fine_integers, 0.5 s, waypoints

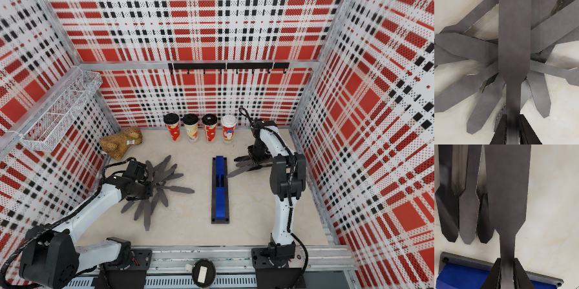R 397 -263 107, -3 0 -100, -93 -38 3, 14. L 249 255 89, 33 -1 -95, 16 -98 7, 13. Camera -131 -67 883, 64 0 -76, -1 -100 -1
39681,-26253,10662,25939,-17427,-453,1359,24862,25455,8871,30455,2650,5098,1339

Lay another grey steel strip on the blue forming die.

40615,-28067,11370,24953,-18944,-312,0,25363,23678,10339,30993,186,4519,0
